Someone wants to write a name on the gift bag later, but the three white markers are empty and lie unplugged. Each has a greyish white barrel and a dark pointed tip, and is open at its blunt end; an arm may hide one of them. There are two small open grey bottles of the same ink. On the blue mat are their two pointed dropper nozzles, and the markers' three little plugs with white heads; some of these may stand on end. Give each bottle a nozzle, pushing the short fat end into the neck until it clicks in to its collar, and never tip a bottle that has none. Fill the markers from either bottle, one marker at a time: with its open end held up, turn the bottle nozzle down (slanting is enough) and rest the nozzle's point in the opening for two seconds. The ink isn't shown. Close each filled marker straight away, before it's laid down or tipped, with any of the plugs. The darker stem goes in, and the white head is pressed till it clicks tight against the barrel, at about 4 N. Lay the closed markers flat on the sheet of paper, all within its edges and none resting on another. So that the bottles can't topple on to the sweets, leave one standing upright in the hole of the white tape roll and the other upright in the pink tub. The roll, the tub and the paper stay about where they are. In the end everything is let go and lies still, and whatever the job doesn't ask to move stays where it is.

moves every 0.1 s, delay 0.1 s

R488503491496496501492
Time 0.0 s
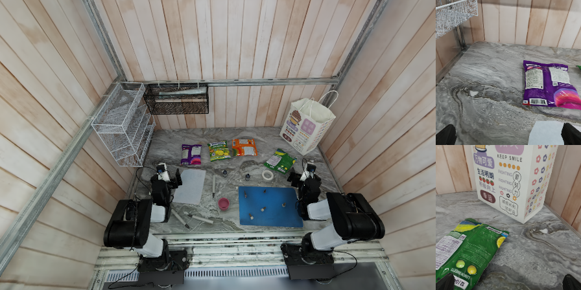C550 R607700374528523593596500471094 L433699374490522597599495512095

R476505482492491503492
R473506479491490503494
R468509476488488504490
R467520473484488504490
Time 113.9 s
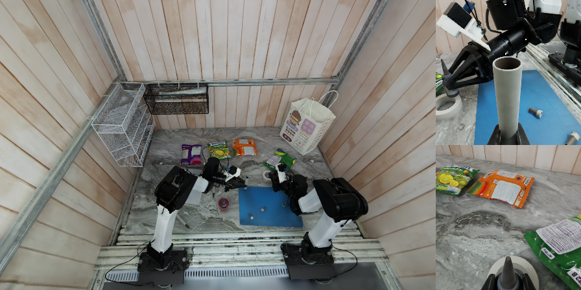C550 R568712380461534586591501541024 L533700353597509477477498403013

R498508512
R499509507
R499508505
R500507505503501501490
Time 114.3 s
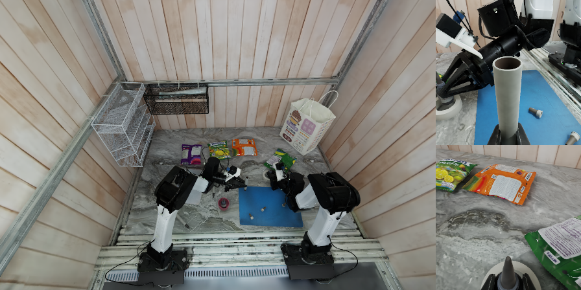C550 R568716382461536585591501542024 L533700353597509477477498403012

R500505505504501501490
R501501505504501501490
R501501505504501501490
R500502504504501501490
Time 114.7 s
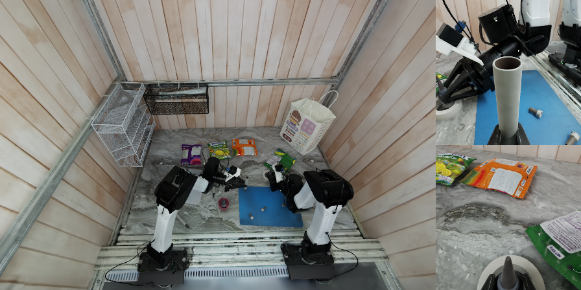C550 R568718382461535585591501542024 L533700353597509477477498403012

R500505504
R500505503
R501501503
R501501503
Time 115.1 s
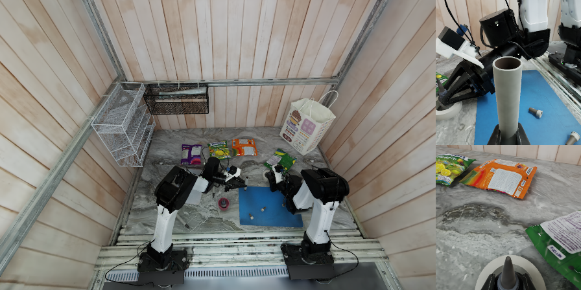C550 R568720382461533586591500542024 L533700353597509477477498403012

R501501502
R501501502
R501501502
R501501502
R501501502
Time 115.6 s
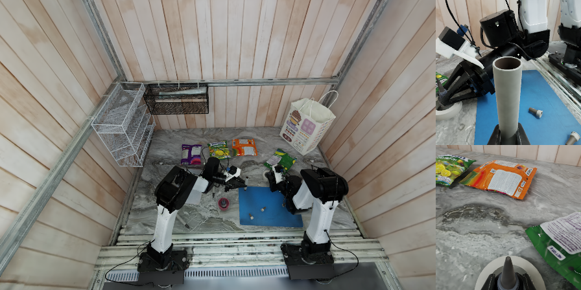C550 R568720382461533586591500542024 L533700353597509477477498403012

R501501502
hold
hold
hold
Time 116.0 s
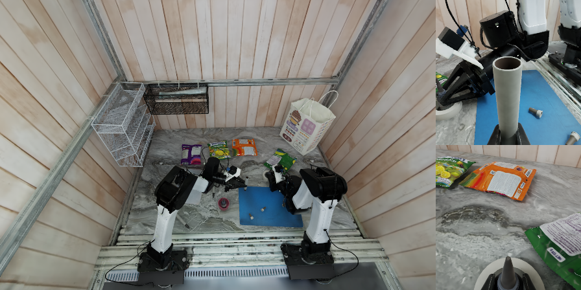C550 R568720383461532586591501542024 L533700353597509477477498403012

hold
R501501500499500499525
R501501500499500499525
R500501500499500499522
R501502499
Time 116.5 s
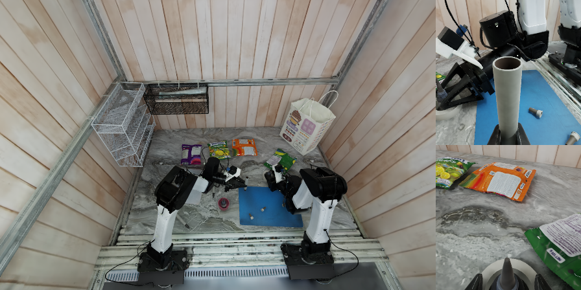C550 R568719383461532586591501541047 L533700353597509477477498403012

R501502499
hold
R503490488
R507478478
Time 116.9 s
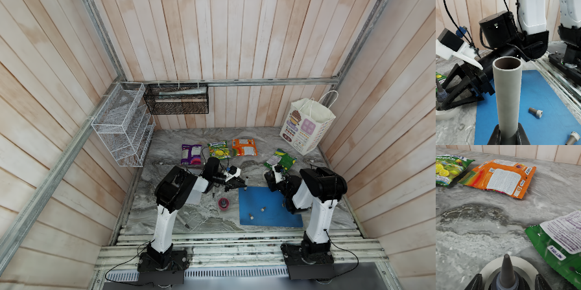C550 R568720382461534586591501541047 L533700353597509477477498403012

R506473466495499502500
R503477460488498504500
R499492465485497504500
R492511459478497504500
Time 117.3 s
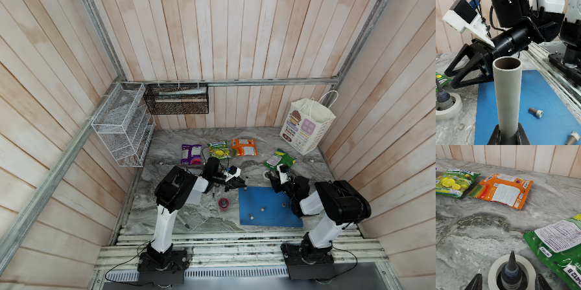C550 R570705374460531586591502541047 L533700353597509477477498403012

R488527451471497503500
R488530450471498503500
R485526449472498501495
R486530448471500499495
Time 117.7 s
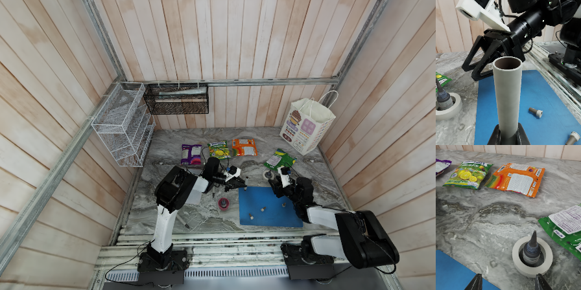C550 R566705364457544579590511543046 L533700353597509477477498403012

R488530448472500497500
R488527449474502495500
R488525451475503492500
R489521457479504491500
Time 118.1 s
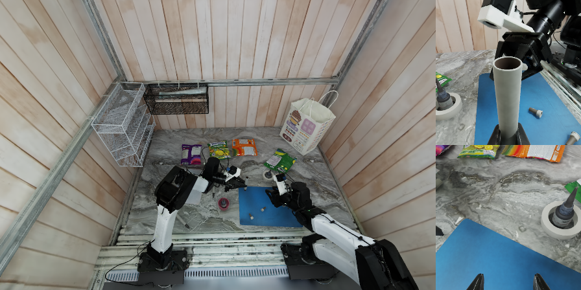C550 R559710349456561566588517544044 L533700353597509477477498403012

R488514463484505490493
R487510467488507489493
R482507467490507489495
R492503481494508492500
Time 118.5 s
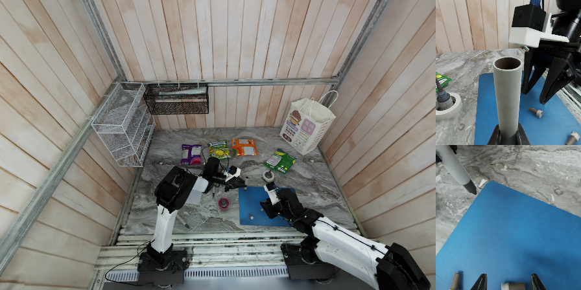C550 R550713335460573555587514546038 L533700353597509477477498403012

R494502483497510492500
R494502484499510492500
R486500479501506492500
R489498484502507494500
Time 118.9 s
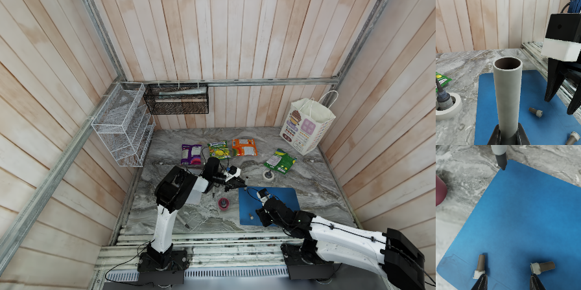C550 R544714327466578552588507546038 L533700353597509477477498403012

R496497493502508496500
R499501497503508497495
R499504498503507497495
R498506497503505497500
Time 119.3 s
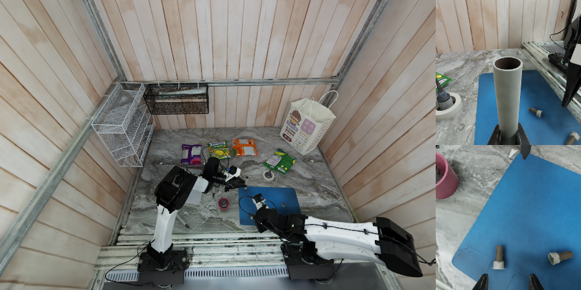C550 R542715323471579554590503544034 L533700353597509477477498403012

R497504499503504498500
R495502501503504500500
R494501501503503501500
R493501500503503501500
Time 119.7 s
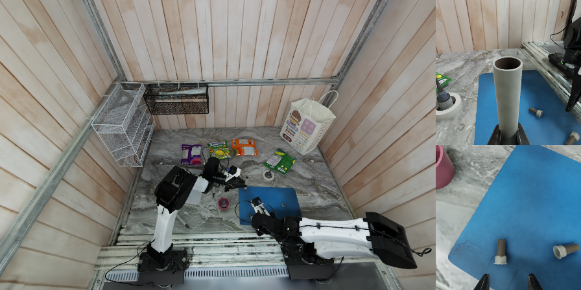C550 R541718322474580555590500543034 L533700353597509477477498403012

R493500501503502501500
R495499502503502501500
R497497503503503501500
R498496503503502501500
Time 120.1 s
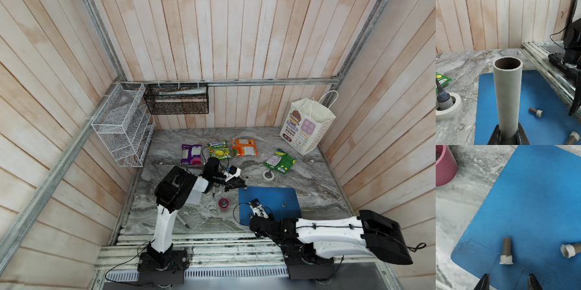C550 R540719321474579556591499543034 L533700353597509477477498403012

R498497503502502501500
R498497504
R499497503
R499497503
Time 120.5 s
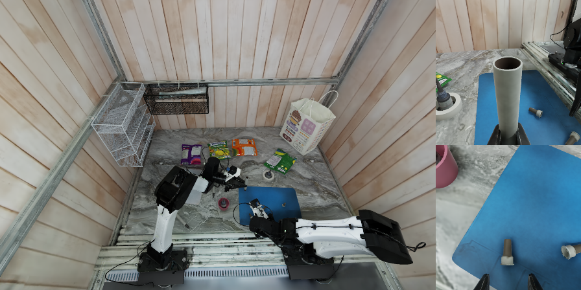C550 R540719321475579556591499542034 L533700353597509477477498403012

R499498502
R499499501
hold
hold
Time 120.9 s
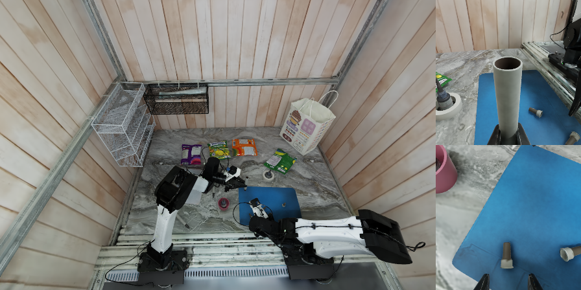C550 R539718322475578558591499541034 L533700353597509477477498403012

hold
R499507501
R498512502
R499515502
R501515502
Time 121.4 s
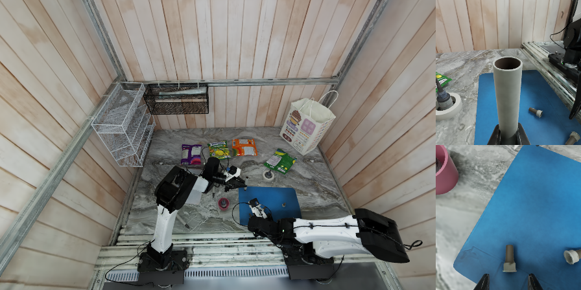C550 R538720322474577558591500541034 L533700353597509477477498403012

R503515501
R503515500
R504514500
R505514501
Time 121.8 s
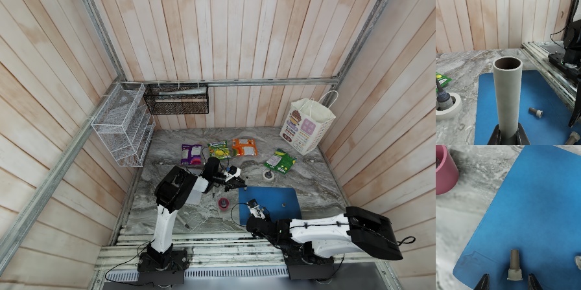C550 R537722323474577558591501541034 L533700353597509477477498403012

R506514501
R506514501499498498500
R506511499499497497500
R506509498499497498500
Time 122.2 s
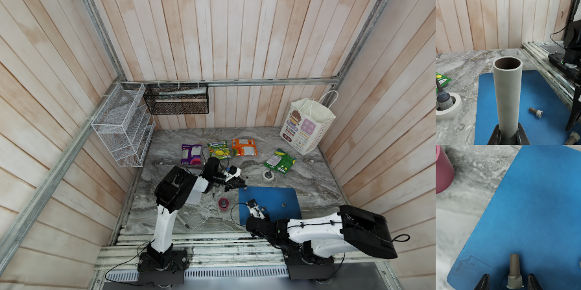C550 R537724324474576559592501540034 L533700353597509477477498403012

R506508497498498498500
R507509497498498497500
R507509497498498497500
R507508497498498497500
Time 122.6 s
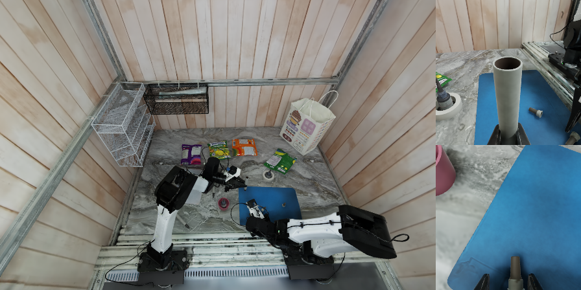C550 R536724324473576559591501541034 L533700353597509477477498403012

R506507497498498497500
R504505497
R502503498
R502502499
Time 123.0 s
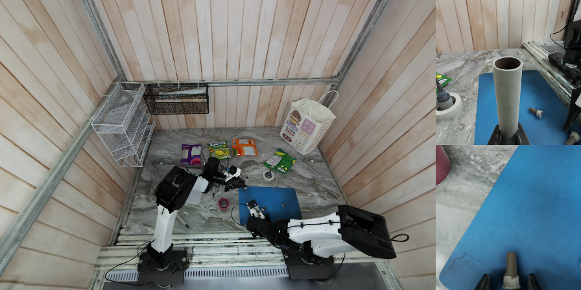C550 R538726323474578557591499542034 L533700353597509477477498403012

hold
hold
R501501500500500500466
R501500500500500500466
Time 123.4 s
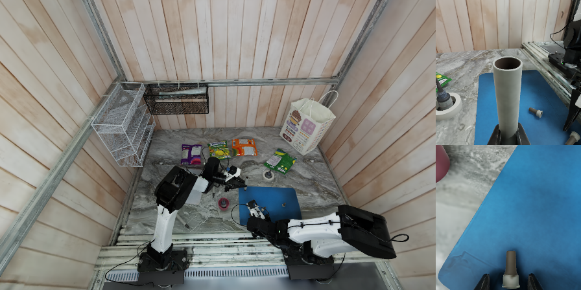C550 R538726323474578557591499542024 L533700353597509477477498403012

R501501500500501500486
R501501499500501499488
R501501499500501499488
R502501500500501499488
R502500501
R502500500
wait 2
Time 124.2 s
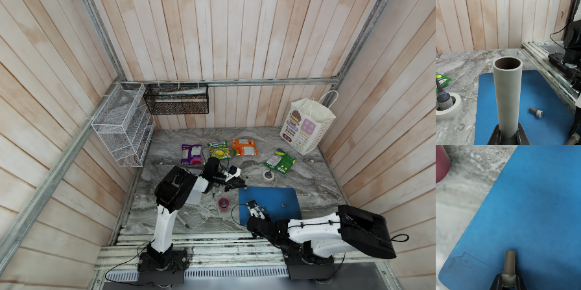C550 R538726323474577558591500542013 L533700353597509477477498403012

hold
hold
hold
hold
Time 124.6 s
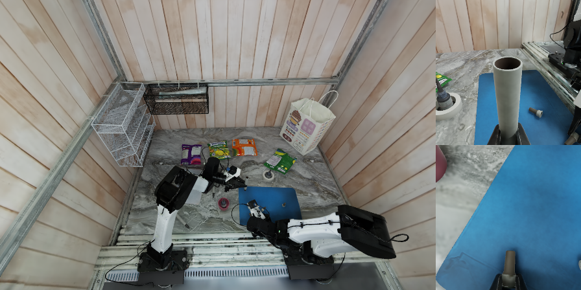C550 R538726324475578558591499541013 L533700353597509477477498403012

hold
hold
hold
R504489497499500501490 L500507501
R508477495498500501490 L500513501
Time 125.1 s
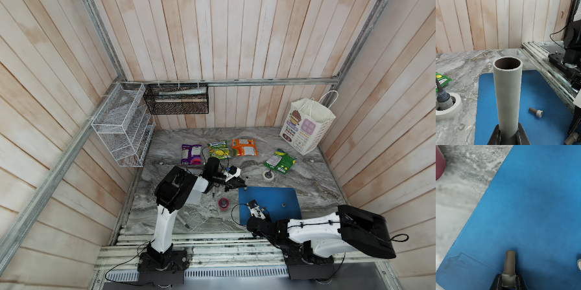C550 R539726323476578558591498541013 L533700353597509477477498403012

R507470493493505505490 L500516501
R501466493489509509490 L500519500
R496471496484513510490 L500520500
R496476498481515510490 L500518500
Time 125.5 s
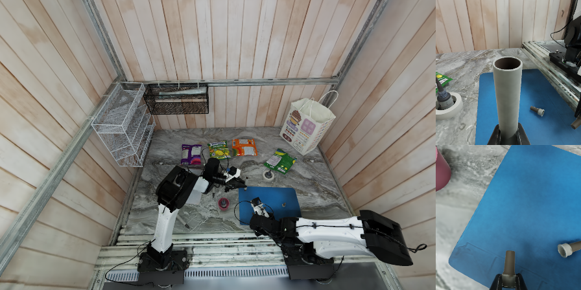C550 R540717322476581553594505535013 L533702353597509477477499403012

R496479502480516510490 L500517499
R494479503480516511490 L500517499
R493479504481516512490 L500517499
R491479504481516512490 L499518499
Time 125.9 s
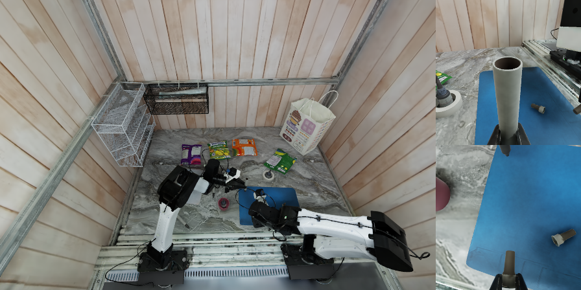C550 R541710324479588542598516515013 L533704353597509477477500403012

R491479505481516513490 L499518499
R490478506481517513490 L499518499
R490477507481517514490 L500518499
R490476507481517514490 L500518499
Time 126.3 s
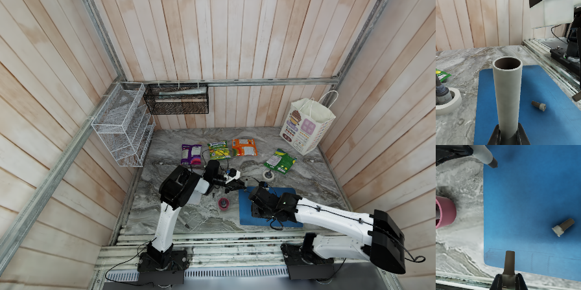C550 R540705327478593529596526492013 L533706353597509477477500403012

R490476507481517514490 L499518499
R490476507482517514490 L499518499
R489476507482517514490 L499516499
R489476508482518514490 L499514499
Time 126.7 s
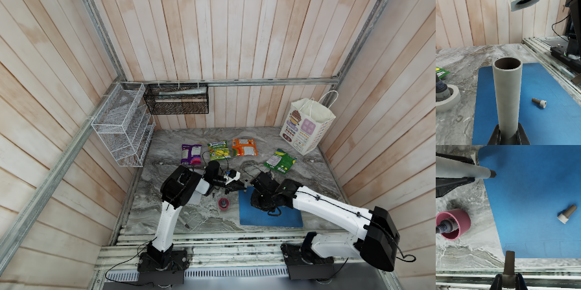C550 R539699331473595517589531468013 L533708353597509477477500403013

R489476510482518514490 L499512499
R489476511482518514490 L499511499
R490477511482518514490 L500510499
R489477512483518514490 L500506500
